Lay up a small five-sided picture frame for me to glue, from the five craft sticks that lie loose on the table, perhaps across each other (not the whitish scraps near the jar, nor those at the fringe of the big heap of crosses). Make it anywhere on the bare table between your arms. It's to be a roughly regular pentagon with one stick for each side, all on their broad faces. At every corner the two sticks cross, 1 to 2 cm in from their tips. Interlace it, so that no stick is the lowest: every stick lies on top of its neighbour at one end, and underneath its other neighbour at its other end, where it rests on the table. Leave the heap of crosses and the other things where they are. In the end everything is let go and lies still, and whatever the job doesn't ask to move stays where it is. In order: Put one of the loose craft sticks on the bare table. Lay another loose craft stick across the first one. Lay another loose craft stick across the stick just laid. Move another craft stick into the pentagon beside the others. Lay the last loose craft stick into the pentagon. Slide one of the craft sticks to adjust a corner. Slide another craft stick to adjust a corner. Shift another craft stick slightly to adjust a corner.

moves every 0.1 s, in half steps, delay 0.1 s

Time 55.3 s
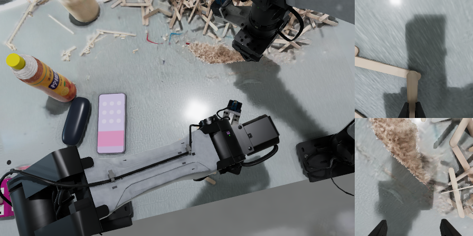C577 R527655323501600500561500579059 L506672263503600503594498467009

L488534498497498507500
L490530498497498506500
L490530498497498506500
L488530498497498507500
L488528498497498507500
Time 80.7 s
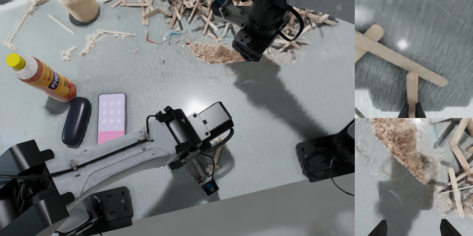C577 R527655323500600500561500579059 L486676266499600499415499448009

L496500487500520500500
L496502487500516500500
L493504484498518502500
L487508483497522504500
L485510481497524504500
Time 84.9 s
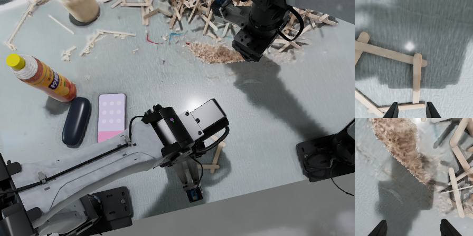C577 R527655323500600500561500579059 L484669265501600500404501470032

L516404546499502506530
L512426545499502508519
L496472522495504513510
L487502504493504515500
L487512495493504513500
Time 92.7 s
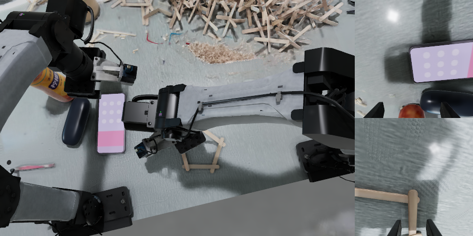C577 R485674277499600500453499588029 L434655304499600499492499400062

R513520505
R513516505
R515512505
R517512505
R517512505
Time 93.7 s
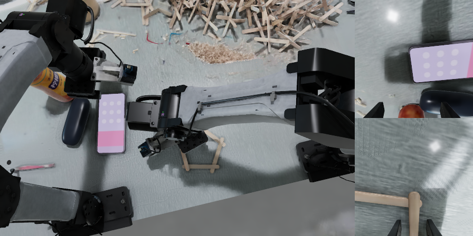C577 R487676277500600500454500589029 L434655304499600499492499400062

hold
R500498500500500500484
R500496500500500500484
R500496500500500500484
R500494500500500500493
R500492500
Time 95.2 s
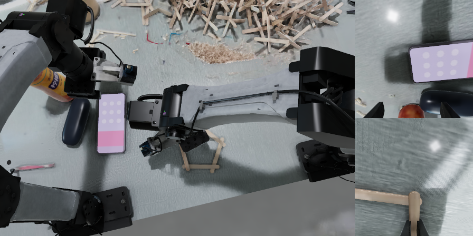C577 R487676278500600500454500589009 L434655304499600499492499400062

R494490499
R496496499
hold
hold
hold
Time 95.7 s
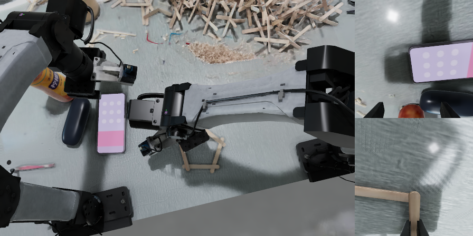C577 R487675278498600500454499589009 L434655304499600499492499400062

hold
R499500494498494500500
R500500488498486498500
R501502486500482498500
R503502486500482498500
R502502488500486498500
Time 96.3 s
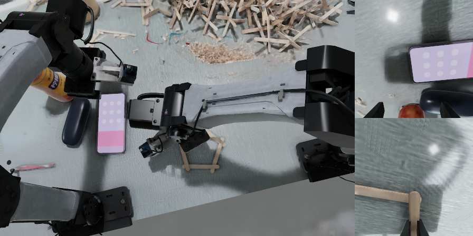C577 R486675277498600499450499587009 L434655304499600499492499400062

R502502488500490498500
R502502490500494498500
R502502490
R504502491
R503502493
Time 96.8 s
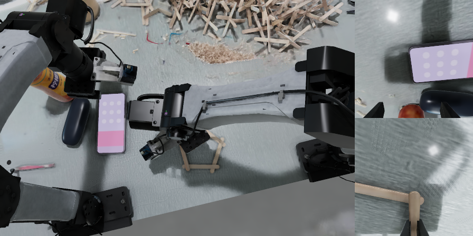C577 R486675277498600499447499585009 L434655304499600499492499400062

R503502496
hold
hold
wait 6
R500504500500500500515
R500506500500500500516
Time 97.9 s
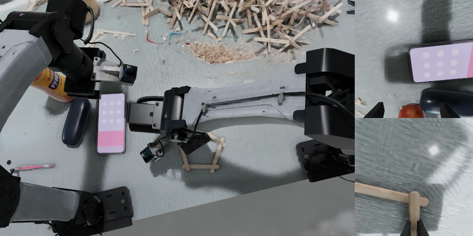C577 R487675276498600499446500584011 L434655304499600499492499400062

R500482500500500500511
R500460500
R506438499500500500508
R508418500502500502508
R523392496501500504524
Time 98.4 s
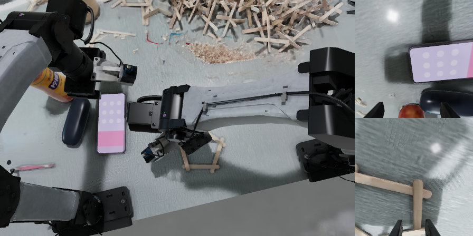C577 R488673276501600499446502584026 L434655304499600499492499400062

R542376496502500502520
R554390494502500500530
R560412493502500498520
R546450494503500496511
R529478497
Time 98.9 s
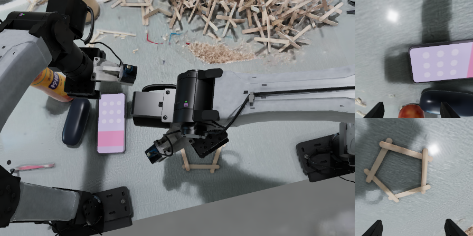C577 R495652275498600499445499584069 L434655304499600499492499400062

R516496499
R508500501
R506500501
hold
hold
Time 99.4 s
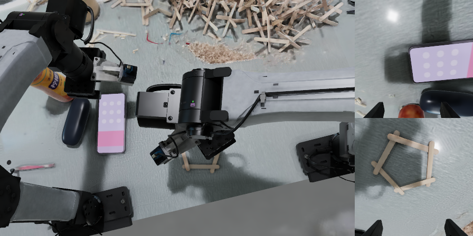C577 R498651274500600499445501583069 L434655304499600499492499400062

hold
hold
hold
hold
hold
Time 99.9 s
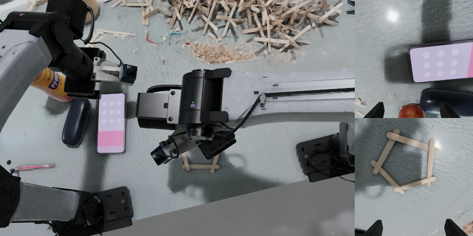C577 R498651274500600500445500584069 L434655304499600499492499400062

hold
hold
hold
hold
hold
hold
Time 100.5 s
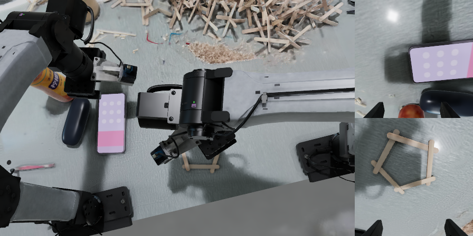C577 R498651274500600500445500584069 L434655304499600499492499400062

hold
hold
hold
hold
hold
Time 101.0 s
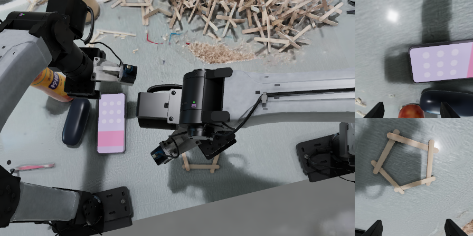C577 R498651274500600500445500584069 L434655304499600499492499400062

hold
hold
hold
hold
hold
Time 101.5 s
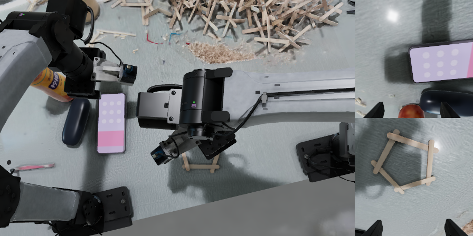C577 R498651274500600500445500584069 L434655304499600499492499400062

done
